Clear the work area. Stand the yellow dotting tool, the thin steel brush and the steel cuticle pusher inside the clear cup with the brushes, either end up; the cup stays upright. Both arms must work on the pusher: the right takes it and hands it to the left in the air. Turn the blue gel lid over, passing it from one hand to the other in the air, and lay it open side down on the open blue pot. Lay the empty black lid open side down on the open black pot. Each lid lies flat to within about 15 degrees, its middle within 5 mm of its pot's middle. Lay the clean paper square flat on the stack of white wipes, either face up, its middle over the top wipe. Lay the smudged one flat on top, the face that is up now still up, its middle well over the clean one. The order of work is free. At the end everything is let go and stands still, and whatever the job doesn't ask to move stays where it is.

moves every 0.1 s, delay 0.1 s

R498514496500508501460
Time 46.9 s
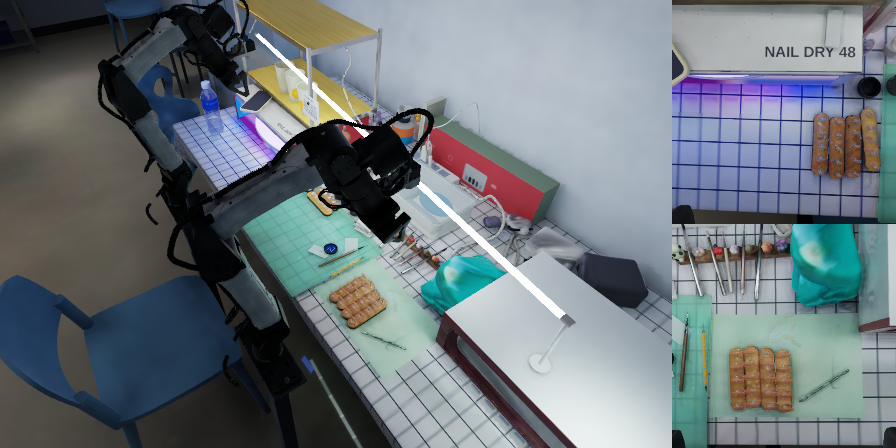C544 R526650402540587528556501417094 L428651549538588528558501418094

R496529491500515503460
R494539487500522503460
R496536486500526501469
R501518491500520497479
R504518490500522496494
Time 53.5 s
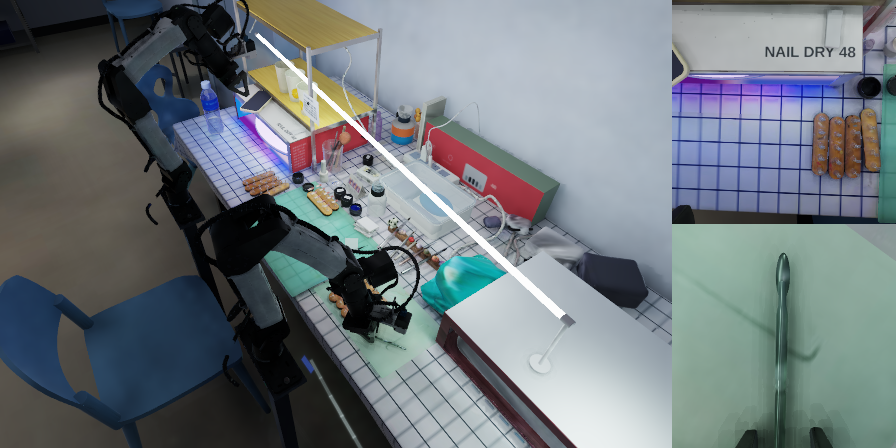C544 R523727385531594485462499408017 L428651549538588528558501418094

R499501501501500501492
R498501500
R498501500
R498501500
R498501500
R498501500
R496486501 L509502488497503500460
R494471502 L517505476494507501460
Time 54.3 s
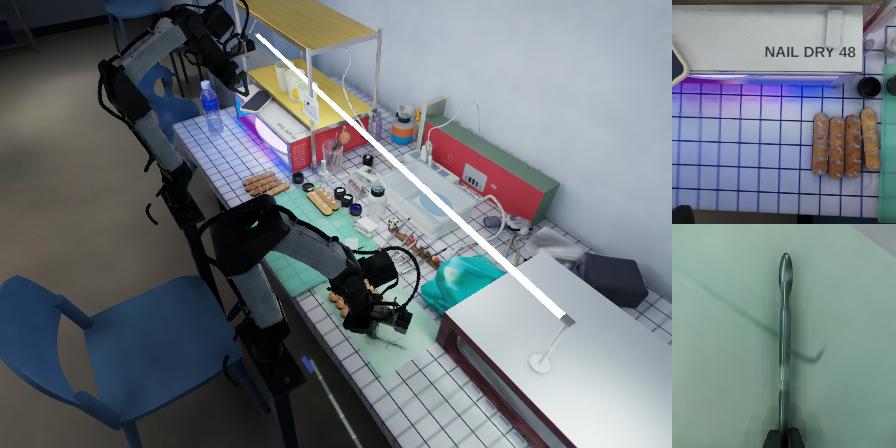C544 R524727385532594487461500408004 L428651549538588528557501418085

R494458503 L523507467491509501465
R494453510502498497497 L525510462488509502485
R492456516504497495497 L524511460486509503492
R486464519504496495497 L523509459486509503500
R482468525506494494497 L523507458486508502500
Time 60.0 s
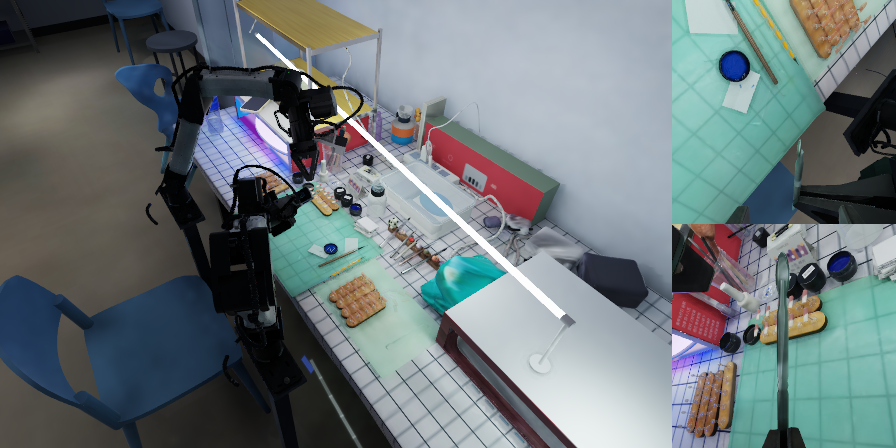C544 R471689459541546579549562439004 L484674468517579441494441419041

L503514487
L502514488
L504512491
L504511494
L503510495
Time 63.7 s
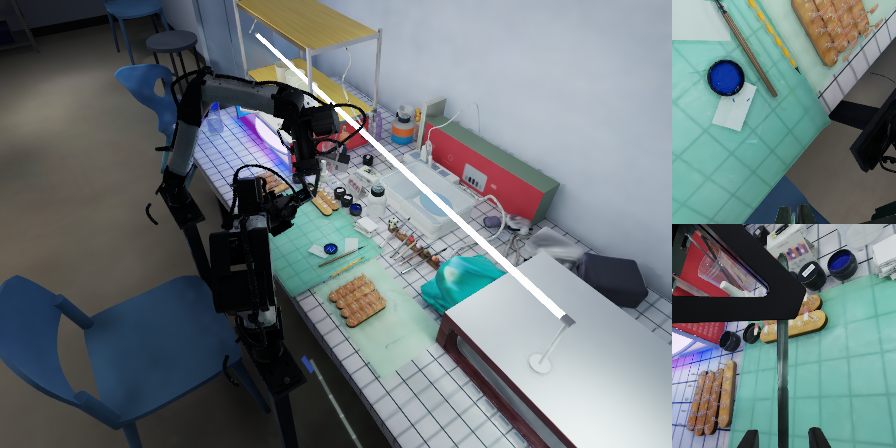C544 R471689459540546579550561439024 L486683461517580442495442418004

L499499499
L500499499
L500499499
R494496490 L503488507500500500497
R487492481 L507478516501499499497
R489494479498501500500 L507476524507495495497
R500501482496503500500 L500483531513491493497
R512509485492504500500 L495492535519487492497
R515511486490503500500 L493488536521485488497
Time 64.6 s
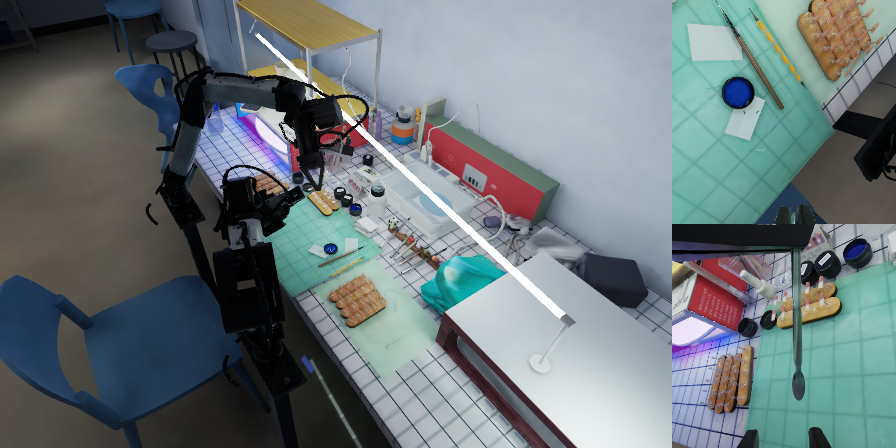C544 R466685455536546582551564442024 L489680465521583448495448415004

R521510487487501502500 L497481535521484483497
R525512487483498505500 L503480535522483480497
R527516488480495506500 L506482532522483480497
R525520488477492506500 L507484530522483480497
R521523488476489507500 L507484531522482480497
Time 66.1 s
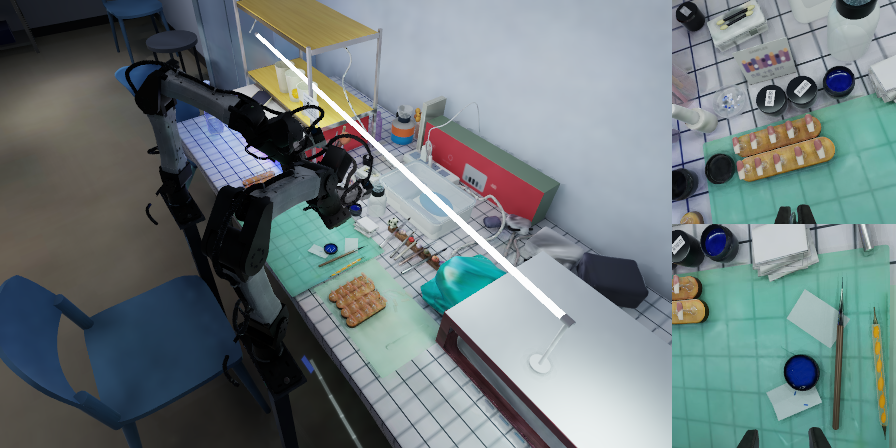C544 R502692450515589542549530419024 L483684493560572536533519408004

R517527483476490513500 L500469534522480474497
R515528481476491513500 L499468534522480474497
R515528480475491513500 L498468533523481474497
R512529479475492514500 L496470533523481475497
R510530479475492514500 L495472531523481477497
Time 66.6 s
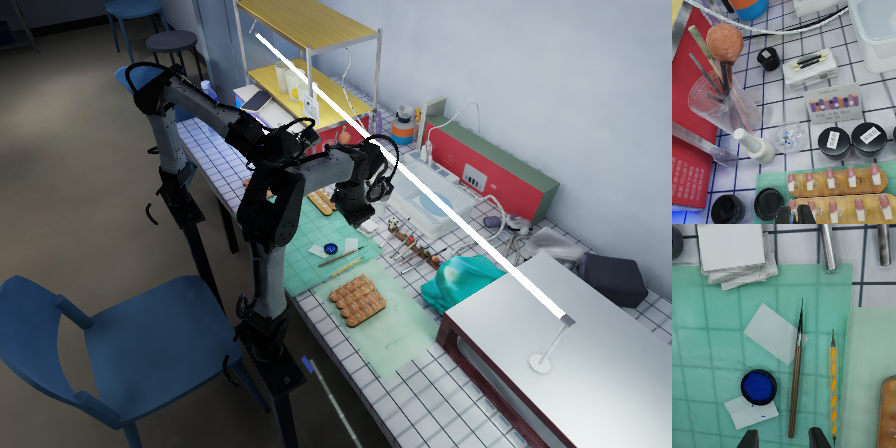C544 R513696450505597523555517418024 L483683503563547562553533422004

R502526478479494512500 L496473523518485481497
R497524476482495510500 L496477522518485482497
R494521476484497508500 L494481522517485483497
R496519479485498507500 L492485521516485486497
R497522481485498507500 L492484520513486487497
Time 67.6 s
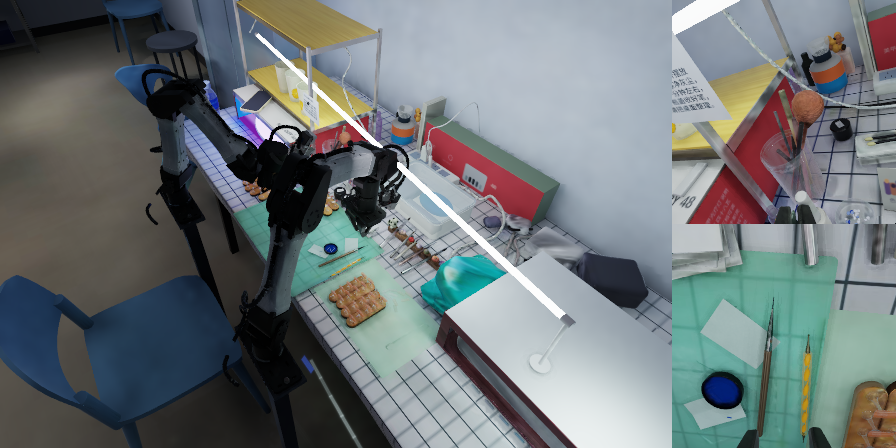C544 R517704449495600504560507420024 L484679511556507582574540446004

R494519481486499507500 L488489516504491492497
R494516481488499506500 L488488513502492493497
R493515481489499505500 L488488512500493494497
R493515481489499505500 L489493511500494496497
R493515481489499505500 L490497511499494497497
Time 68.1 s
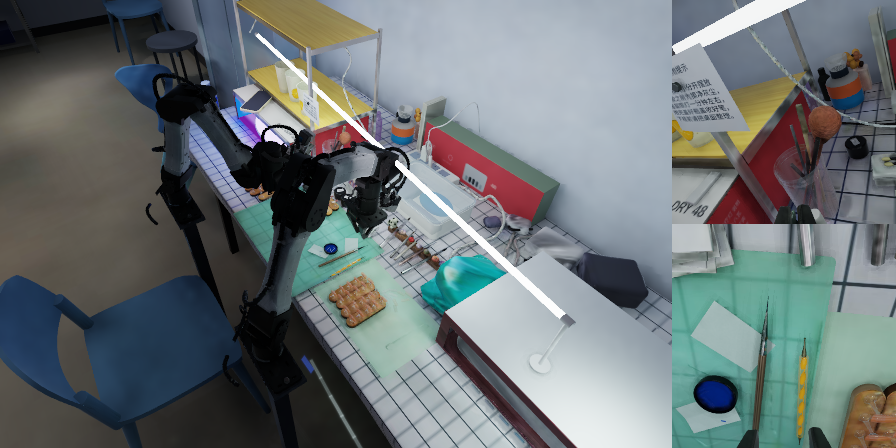C544 R517706449493600501560505420024 L483677513553499585579538452004

R493514483490500505500 L492498509499496498497
R494510487492500504500 L494499505499497499497
R496505491495500503500 L497498502
R497502494 L499497500
R498501497 L500497500
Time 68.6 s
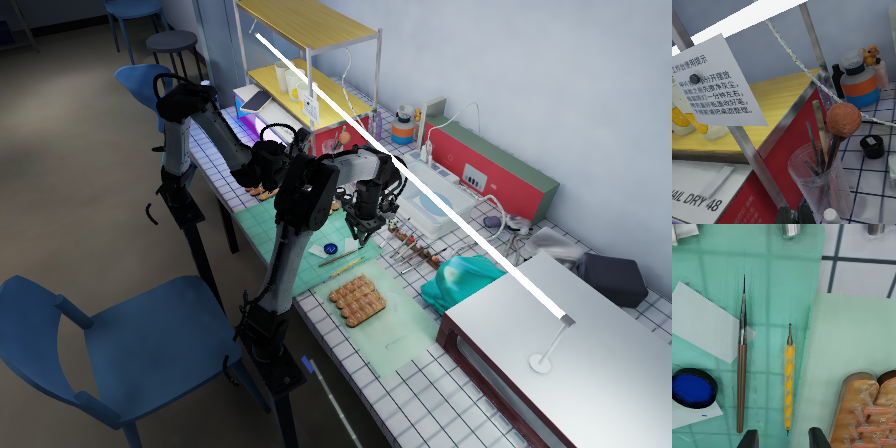C544 R516709445490599492561500421024 L481677516549499587581538456004

R499501499 L500497500
L500497500
L500497500
L500497500
L500498500
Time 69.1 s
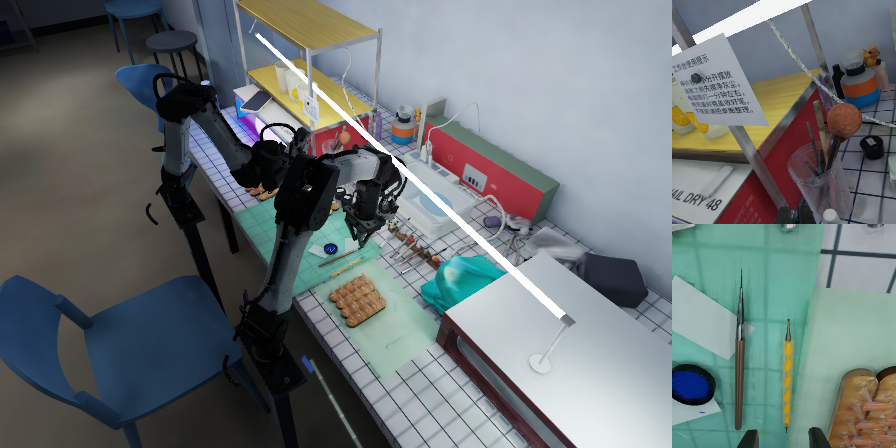C544 R516709445489599491561500421024 L481677516548499588582537455004

hold
hold
hold
hold
hold
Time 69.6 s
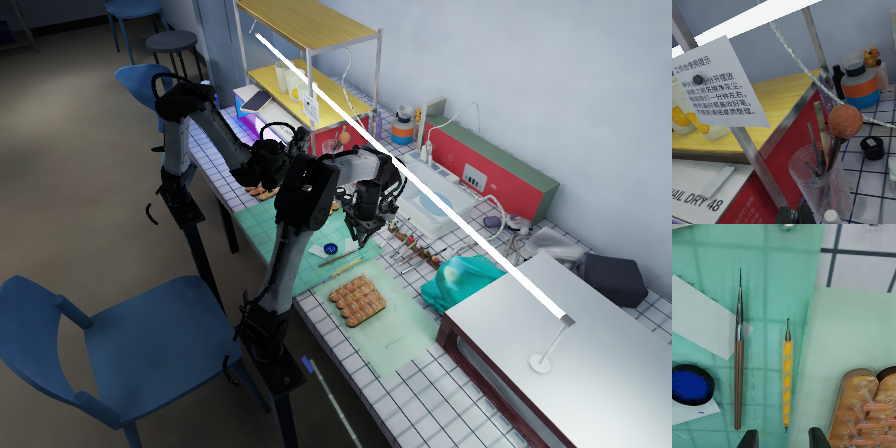C544 R515709445489599491561500421024 L480676516548499588582537455004

hold
R500505500 L511497510503500500497
R500509500 L521495521506500499497
R501512500 L530493529508501499497
R504514503 L538496529508503499497
R506515506504501498500 L541495526508505499497
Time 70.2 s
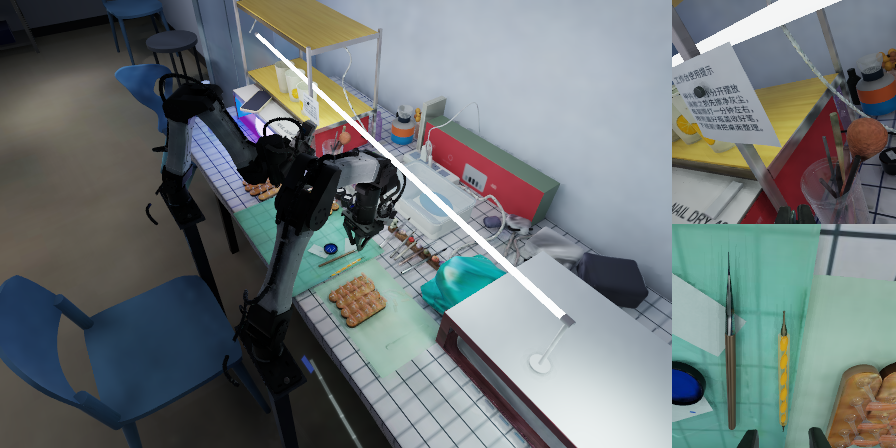C544 R514712443487598488561499421024 L484676525544496590583539461004

R507512507504501497500 L534495516507506498497
R508511508504501497500 L532499514505506499497
R508512508504501497500 L530502514504506499497
R508513507504501497500 L529503515503505499497
R507514506504501497500 L527506515503505501497
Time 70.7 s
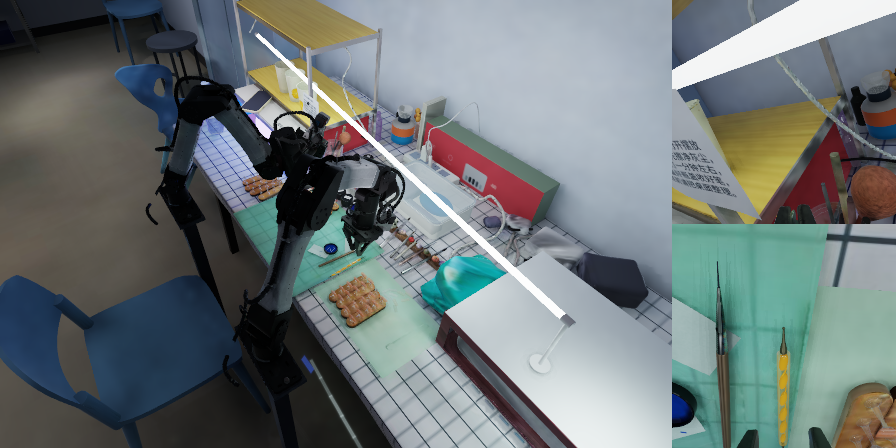C544 R514716442487598488561499421024 L492674535545491589584539462004

R508513506504501497500 L525509510502505502497
R508512507504501497500 L524511506502505502497
R508511507504501497500 L519523506499504500497
R507510507504501497500 L513536507496502499497
R507509507504501497500 L510544510490500498497
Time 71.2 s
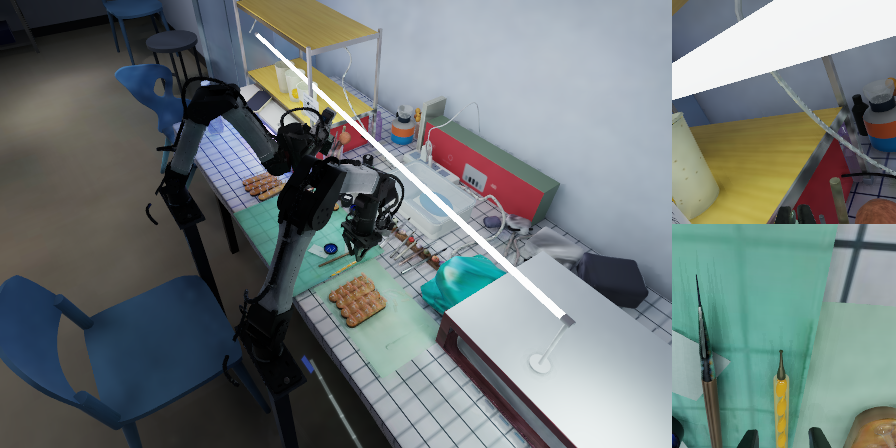C544 R514721442487598488561499421024 L496675540545490589584538462004

R507509507504501497500 L510544512487499498497
R507506507504501498500 L509534509489499498497
R506506506503501498500 L509531509488497499497
R506505506503501498500 L509530509488497500497
R506505506503501498500 L508529509487496501497
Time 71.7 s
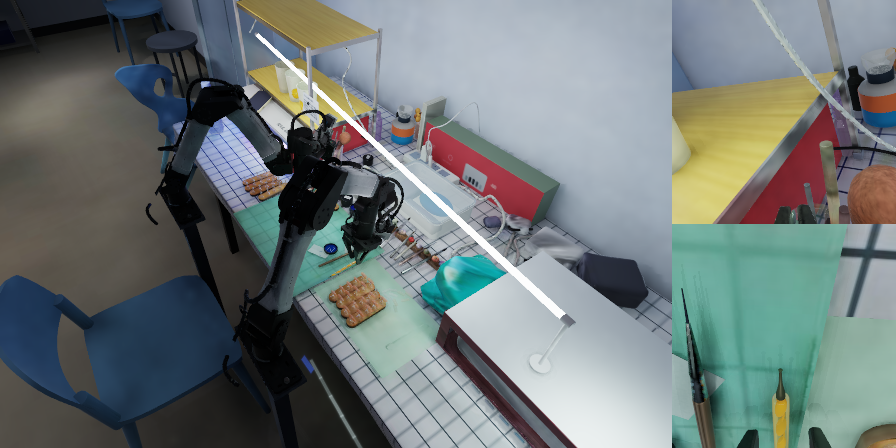C544 R514724442487598489561499421024 L497685545543501590586531459004

R506504506503501498500 L506524507491497501497
R506503506504501498500 L505520506492497501497
R506503506504501498500 L505516505493498500497
R506502506503501498500 L506514505493498499497
R506502507504501498500 L506513506494498499497
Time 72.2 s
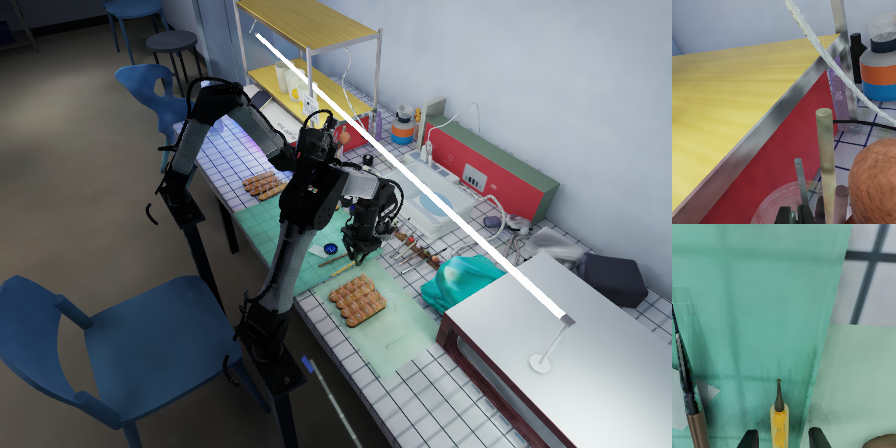C544 R514725442487598488561499421024 L498692547539512591587528459004

R506502507504501498500 L506512505494498499497
R506502507504501498500 L507511505494498499497
R505502506503501498500 L508510503495499499497
R505501506503501498500 L508508502496500499497
R505501506503501498500 L507507500
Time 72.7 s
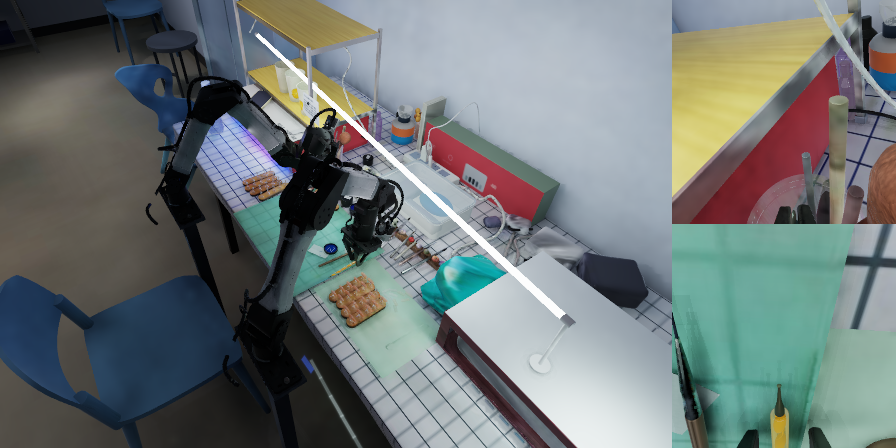C544 R514726442487599489561499421024 L497694550536517592588525461004

R504501505503501498500 L507505500
R503500504 L508503500
R502500502 L508502500
R501499502 L507503500
R501499502 L504506500
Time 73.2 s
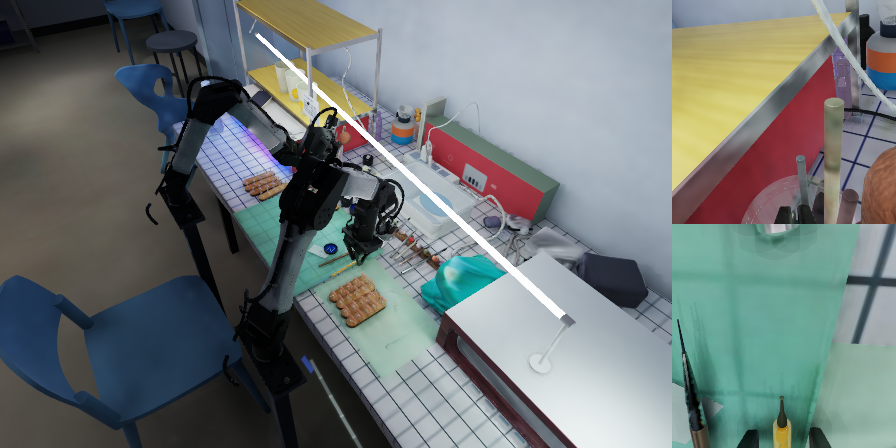C544 R515726443488599491561500421024 L499694550537518591589523460004

R501499502 L502508500
R501499502 L501506500
R501499502 L501502500
R501499502
R501499502
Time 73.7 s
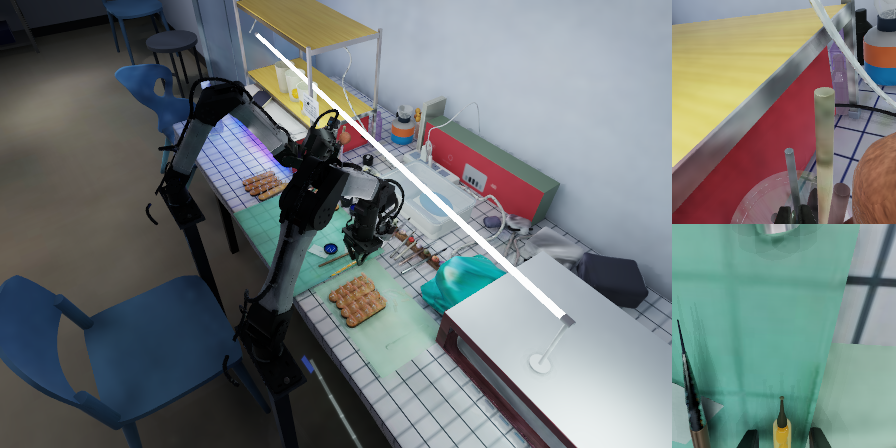C544 R515726443488599491561500421024 L499696549537519591588524459004

R501499501
hold
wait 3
R500499500500500500476 L500500500500500500517
R500499501500500500476 L500500500500500500517
R499499501500499500491 L500500500500500500513
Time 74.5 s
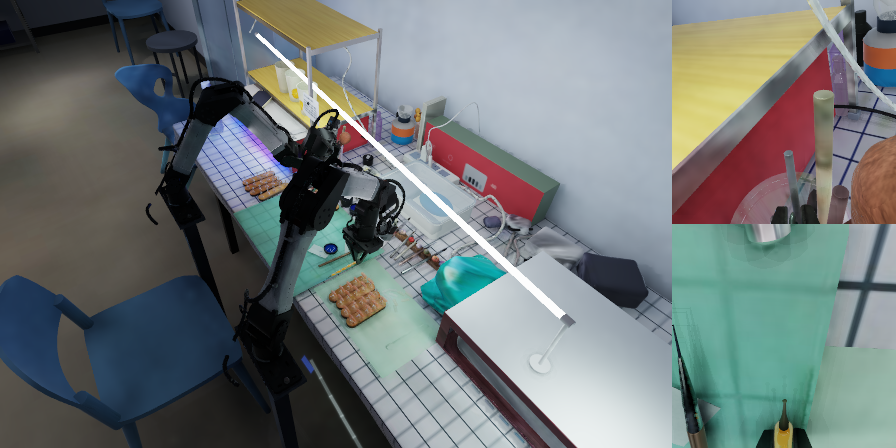C544 R515726443489599491560500420008 L499696549537519591588524459012

R498499501500499500494
R498499501500499500494
R498499501500499500494
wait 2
R500484500 L499496496
R499469500 L498492492
R499457500 L498489489
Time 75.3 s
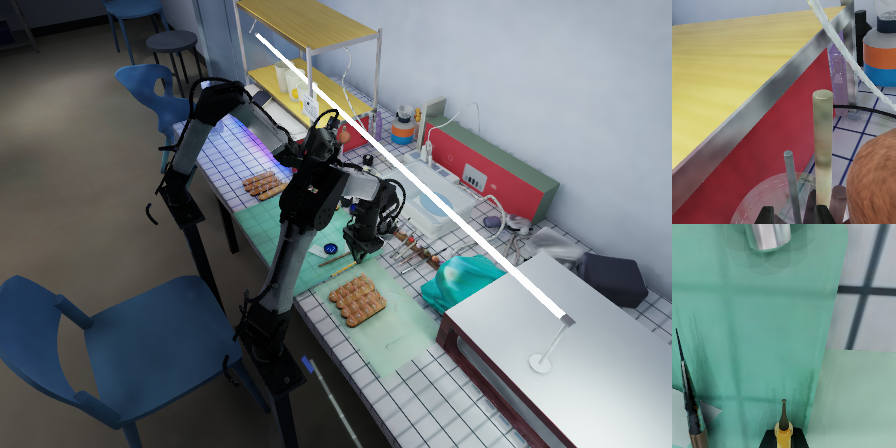C544 R515726443489599492560500420007 L499696549537519591588524459019

R498448508505499497494 L493484477
R495445514509499495494 L488478466
R491451514510499495495 L486474460
R488455522513498493495 L481470461501499499500
R487457529517498491495 L474473468500499500500
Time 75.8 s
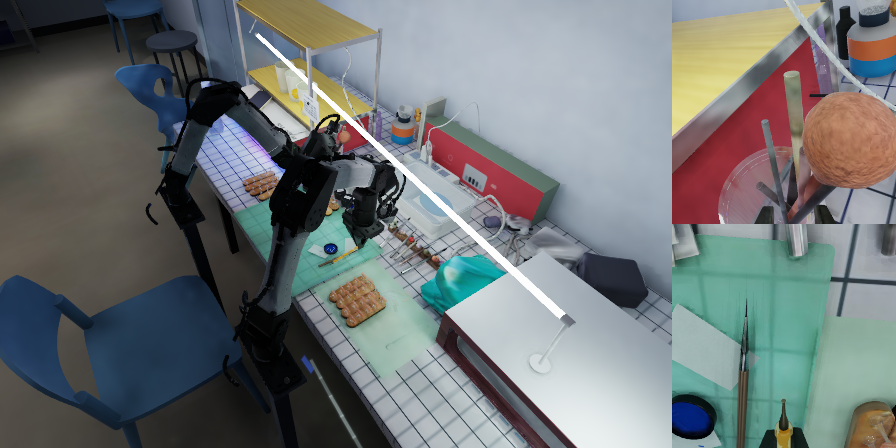C544 R516713447495600500561503421007 L499694541539521590587524457019

R489467524514499493494 L474481481
R490469527517499491494 L465487483497502506500
R491471530520499490494 L457491482495506510500
R489469536523499488494 L451493480492510513500
R489464542527498486494 L453493477489514513500
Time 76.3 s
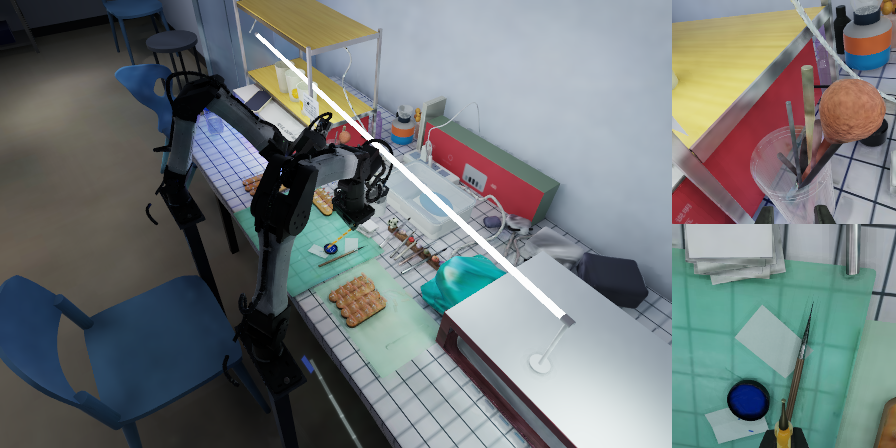C544 R511703455505598517563510423007 L491689533541525588585525453019

R491462545529499485494 L455498479488516514500
R493463544529499484494 L455506481487517516500
R494463545529500484494 L455510481487518517500
R496462545530500483494 L455511481487518517500
R498461544531501482494 L454511483487518517500
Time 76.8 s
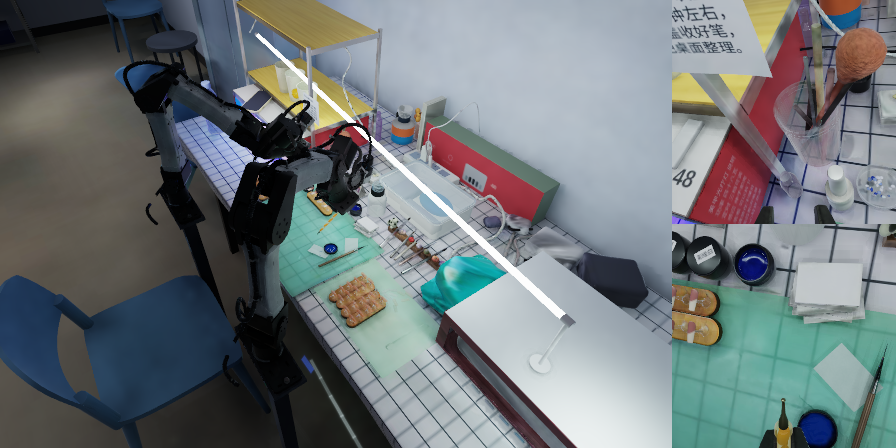C544 R504696467516588544569522431007 L477685527552543574572525435019

R499459543531501481494 L453511483488519518500
R499456544532501481494 L452512484488519519500
R498453544534502480494 L451513486489519519500
R498452543535502480494 L451515485489519520500
R497450542535502480494 L449516484488520520500
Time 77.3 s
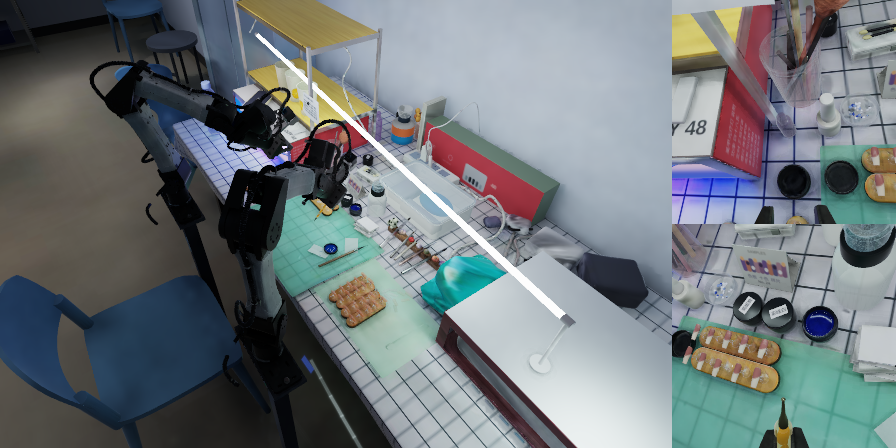C544 R498692478527569567575528440007 L464684522558560555555521419019

R498446542536502481494 L449516483488520520500
R497445542537502481494 L448517482488521520500
R496450540536502481494 L448517481488521520500
R494458538534502481494 L448516480487522519500
R498467528526502485494 L460514482491517515500
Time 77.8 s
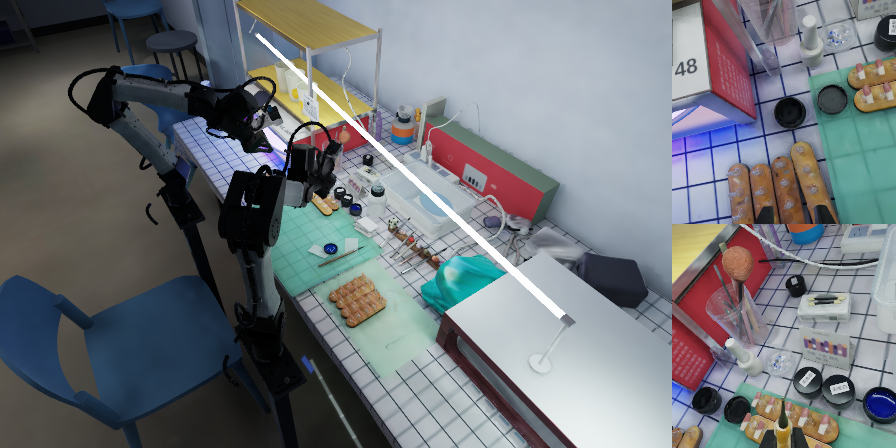C544 R494684491534538586581533453007 L449685520555576534535515408019

R498465524525502486494 L464510481491517513500
R499463521525503486494 L467508481491517511500
R496467521524502487494 L467504484491515510500
R496475515518502489494 L475500486494512506500
R498475511516502491494 L478498486495512505500
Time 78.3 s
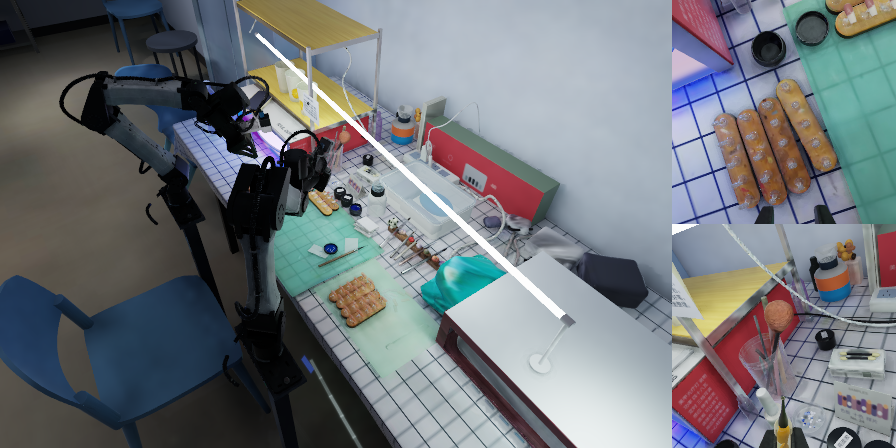C544 R491680500537514592586533461007 L438688517547586518521509403019

R499474510516503491494 L480497487495511504500
R498478510515502492494 L480496489495510504500
R496481510513502492494 L482496489495510503500
R496479510513502493494 L482496488496509503500
R496477510514502493494 L482497488496509503500
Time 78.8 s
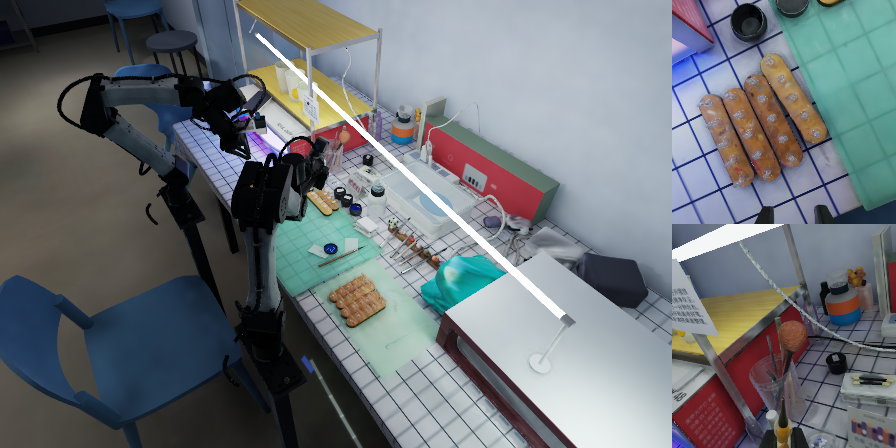C544 R490678502537503593588531464007 L434689515543590510513504401019

R497477511514502493494 L482496488496509502500
R498477509512502494494 L485496490496507501500
R499475507511502495494 L488496491497506500500
R500474506510502496494 L491496491498506500500
R500476506509502496494 L492496492499505500500
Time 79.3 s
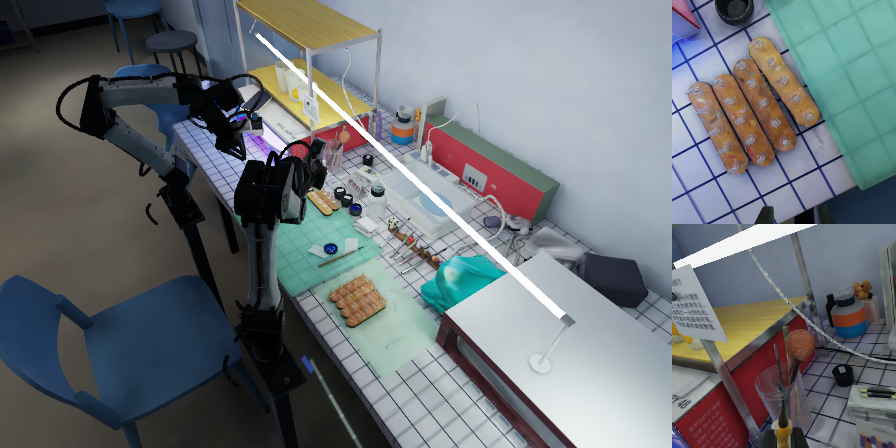C544 R489678504537496593589530466007 L431689514541591505509501400019

R500478506508502497494 L493495492499504499500
R500480505508502497494 L493496492499504499500
R500484504506502497494 L494496493499504499500
R500491502504501498494 L496498495
R500497501 L498500497
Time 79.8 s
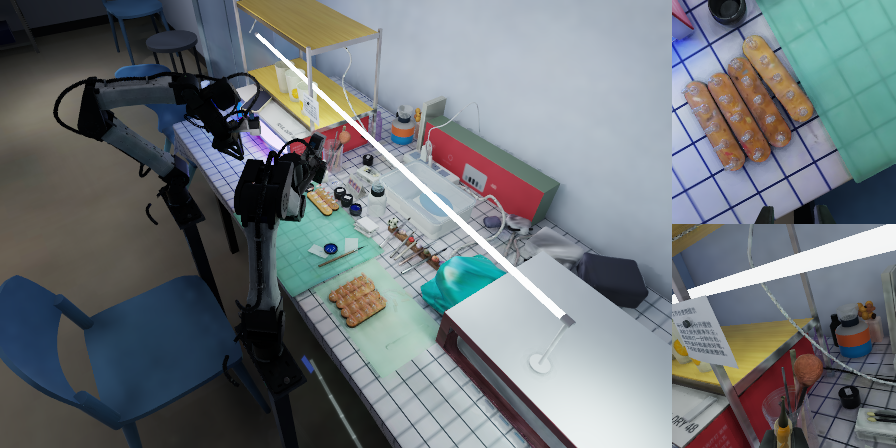C544 R489673505537489592590530467007 L429688512542591503506501400019

hold
hold
hold
hold
R503500515505501500494
R505499529510503499494
